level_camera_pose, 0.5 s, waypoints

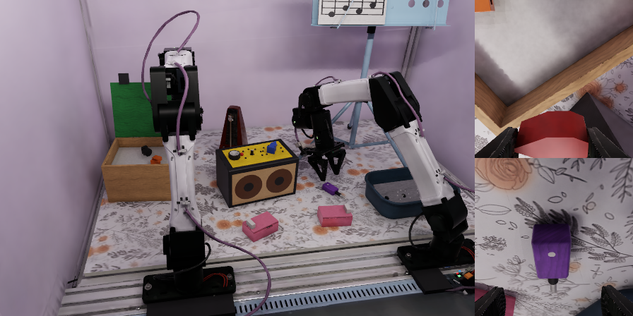R 284 630 945, 21 94 -28, 81 0 59, 53. L -145 512 938, -1 99 10, 51 -8 86, 37. Camera 688, 0 52 85, 100 -1 0
R571657486521594472581500559053 L464628484499599510551492586037

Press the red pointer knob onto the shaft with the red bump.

R571657486521594472581500559054 L475622485500596528594490534030
